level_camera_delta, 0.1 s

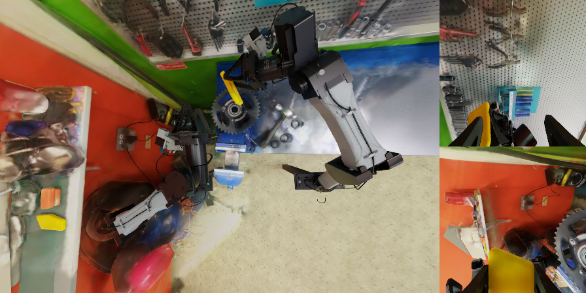R -56 451 213, -93 36 2, 36 93 0, 46. L -151 391 111, -6 -9 99, -7 -99 -10, 69. Camera 826, -20 98 4, 98 20 0

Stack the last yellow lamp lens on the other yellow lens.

R477476485500489510487 L519517496498501497501
